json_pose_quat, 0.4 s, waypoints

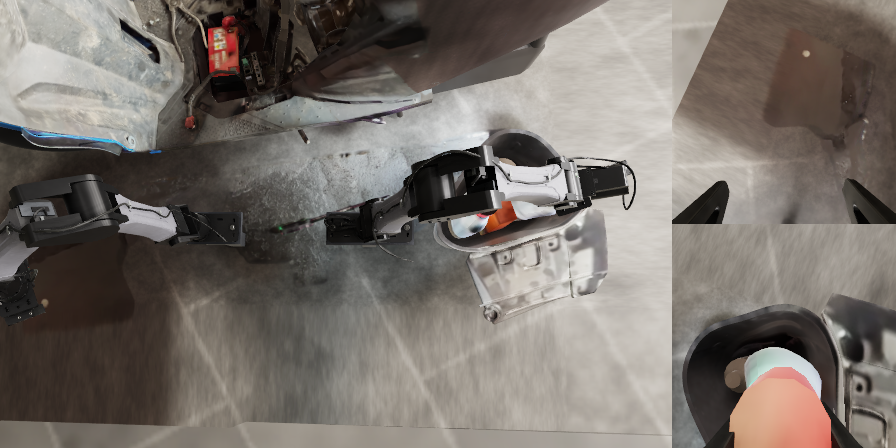R 84 -649 394, 20 -44 -88, -94 -34 -5, 45. L -164 560 442, -19 40 -90, 91 42 0, 84. Camera -122 -204 1362, 13 7 -99, 1 -100 -7
{"right": {"position": [0.084, -0.649, 0.394], "rotation": [0.124, 0.790, -0.560, 0.217], "gripper": 0.045}, "left": {"position": [-0.164, 0.560, 0.442], "rotation": [0.192, -0.523, -0.822, -0.123], "gripper": 0.084}}

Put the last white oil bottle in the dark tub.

{"right": {"position": [0.083, -0.651, 0.356], "rotation": [0.128, 0.790, -0.558, 0.221], "gripper": 0.001}, "left": {"position": [-0.164, 0.559, 0.442], "rotation": [0.195, -0.520, -0.823, -0.123], "gripper": 0.085}}
